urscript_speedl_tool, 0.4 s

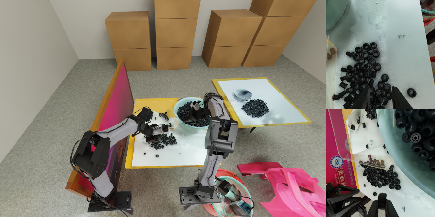R 144 678 518, -66 74 14, 74 67 -6, 11. L -20 724 417, 61 79 3, -1 4 -100, 31. Camera 831, 0 74 68, 100 0 0

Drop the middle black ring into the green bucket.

speedl(in_tool([0.182, 0.064, 0.103, 0.12, 0.37, 0.31]), a=5) # right
rq_move(236) # right
speedl(in_tool([-0.174, 0.073, 0.043, -0.10, -1.06, 0.16]), a=5) # left
rq_move(168) # left
